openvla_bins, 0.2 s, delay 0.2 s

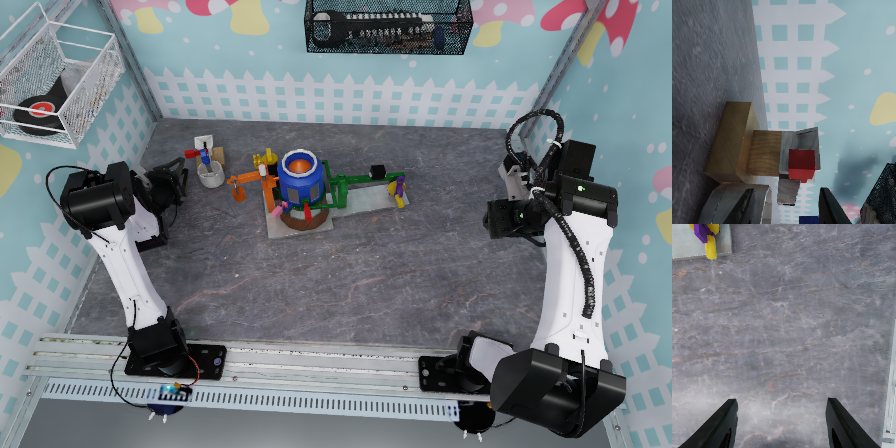R 319 -5 747, -6 8 100, 100 -7 6, 54. L -412 -151 1032, 27 -76 59, 3 -61 -79, 38. Camera 845, 1 -56 -83

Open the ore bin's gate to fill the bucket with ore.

128 128 128 128 128 128 151 127 128 128 129 130 127 109
